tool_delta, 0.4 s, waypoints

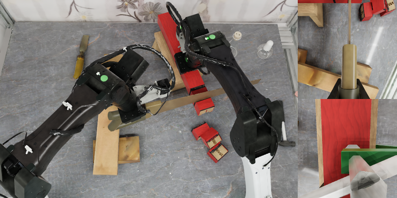R 121 834 488, -11 94 32, 95 0 32, 50. L -32 756 294, 31 95 9, 32 -2 -95, 24. Camera 958, -1 92 40, 100 1 0

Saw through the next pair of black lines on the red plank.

R497501507500499500459 L437503468500496495476
